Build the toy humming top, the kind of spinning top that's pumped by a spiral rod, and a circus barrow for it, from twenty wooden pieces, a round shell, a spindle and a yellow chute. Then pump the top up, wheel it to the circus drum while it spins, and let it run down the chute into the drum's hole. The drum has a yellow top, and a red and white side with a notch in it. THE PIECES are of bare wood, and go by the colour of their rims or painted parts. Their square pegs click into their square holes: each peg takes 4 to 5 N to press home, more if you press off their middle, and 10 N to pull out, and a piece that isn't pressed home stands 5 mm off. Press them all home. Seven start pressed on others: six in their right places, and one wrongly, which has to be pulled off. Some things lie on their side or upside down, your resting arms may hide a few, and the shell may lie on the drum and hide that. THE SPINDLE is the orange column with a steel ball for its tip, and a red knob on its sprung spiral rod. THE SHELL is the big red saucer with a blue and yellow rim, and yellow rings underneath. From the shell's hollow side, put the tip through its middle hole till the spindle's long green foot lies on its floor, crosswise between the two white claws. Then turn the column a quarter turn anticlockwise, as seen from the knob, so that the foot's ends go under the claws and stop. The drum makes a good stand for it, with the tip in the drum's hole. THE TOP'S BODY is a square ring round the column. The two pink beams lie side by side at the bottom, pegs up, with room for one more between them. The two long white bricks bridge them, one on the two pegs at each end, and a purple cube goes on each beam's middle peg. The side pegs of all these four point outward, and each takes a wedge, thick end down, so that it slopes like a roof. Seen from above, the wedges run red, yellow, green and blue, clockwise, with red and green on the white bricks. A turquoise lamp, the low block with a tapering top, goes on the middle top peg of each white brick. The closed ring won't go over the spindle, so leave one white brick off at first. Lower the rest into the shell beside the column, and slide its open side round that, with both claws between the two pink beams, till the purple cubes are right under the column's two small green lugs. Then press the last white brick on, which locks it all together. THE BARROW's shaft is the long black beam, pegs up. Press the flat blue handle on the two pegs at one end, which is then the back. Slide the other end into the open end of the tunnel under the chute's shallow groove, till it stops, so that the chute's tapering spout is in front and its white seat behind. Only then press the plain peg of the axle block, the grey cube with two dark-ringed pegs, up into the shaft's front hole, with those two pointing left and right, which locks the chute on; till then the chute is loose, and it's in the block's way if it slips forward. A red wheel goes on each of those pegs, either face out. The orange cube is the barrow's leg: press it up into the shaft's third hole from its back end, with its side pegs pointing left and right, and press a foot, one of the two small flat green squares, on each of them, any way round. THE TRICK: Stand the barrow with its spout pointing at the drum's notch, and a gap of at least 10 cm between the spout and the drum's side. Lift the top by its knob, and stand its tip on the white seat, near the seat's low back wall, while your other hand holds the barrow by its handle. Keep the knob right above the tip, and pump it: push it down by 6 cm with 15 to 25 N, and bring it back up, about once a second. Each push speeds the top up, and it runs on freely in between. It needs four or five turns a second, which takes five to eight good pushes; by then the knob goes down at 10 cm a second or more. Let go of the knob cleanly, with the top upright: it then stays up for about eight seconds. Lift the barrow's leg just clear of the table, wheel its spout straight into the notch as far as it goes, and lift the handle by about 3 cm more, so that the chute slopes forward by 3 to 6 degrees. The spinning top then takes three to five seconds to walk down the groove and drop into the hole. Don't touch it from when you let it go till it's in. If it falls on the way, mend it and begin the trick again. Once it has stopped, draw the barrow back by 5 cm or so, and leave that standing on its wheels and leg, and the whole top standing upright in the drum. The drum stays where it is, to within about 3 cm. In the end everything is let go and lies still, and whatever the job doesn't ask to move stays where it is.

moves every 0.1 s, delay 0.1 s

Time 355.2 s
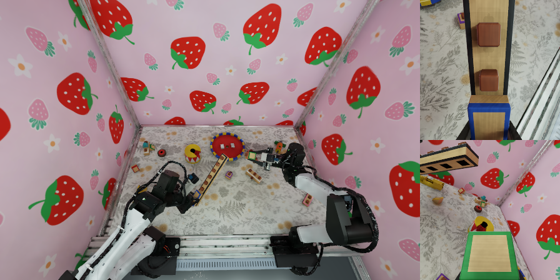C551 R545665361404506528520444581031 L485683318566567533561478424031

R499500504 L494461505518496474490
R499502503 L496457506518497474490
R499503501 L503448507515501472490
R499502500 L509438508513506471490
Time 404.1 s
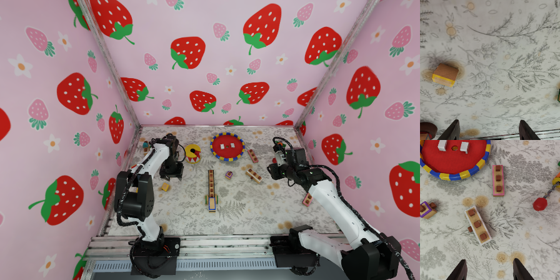C551 R576682355483577561596499528043 L456703348508599489600492496056

L454501507508506502500
L454501505508506502500
L455502503508507503500
L454502502508506503500
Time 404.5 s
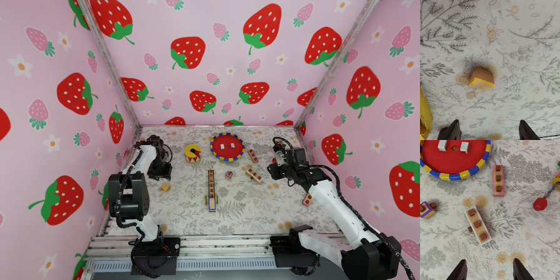C551 R576682355483577561596499528043 L440705348508599493599492493056

L454503499508506504500
L454503498508506504500
L456504496508506505500
L469501500507506504500
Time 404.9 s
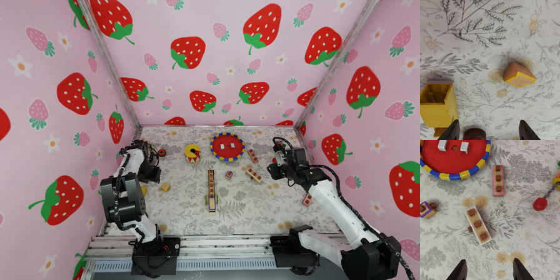C551 R576682355483577561596499528043 L426708345507600496599493491056

L473502500506506504500
L475502500506505504500
L474504497505503504500
L476504497505503504500
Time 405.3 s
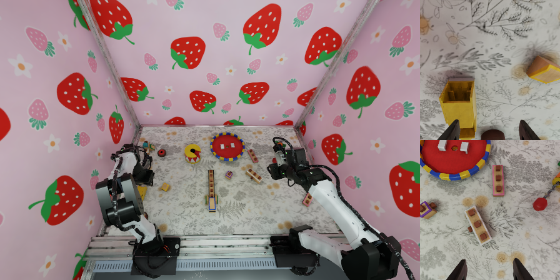C551 R576682355483577561596499528043 L420710343506600497599494488056

L480501500505503504500
L485499503505503504500
L487500503505502504500
L489501503505501504500
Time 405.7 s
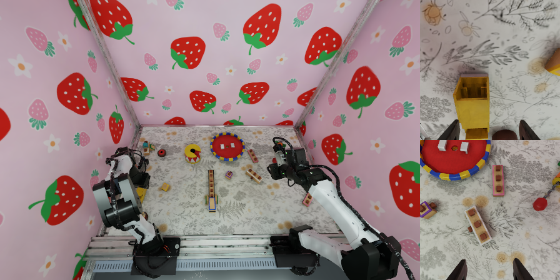C551 R576682355483577561596499528043 L415712342505600498599495485056

L489503502504500503500
L488502503504500503500
L488502503505500503500
L490503503504500503500
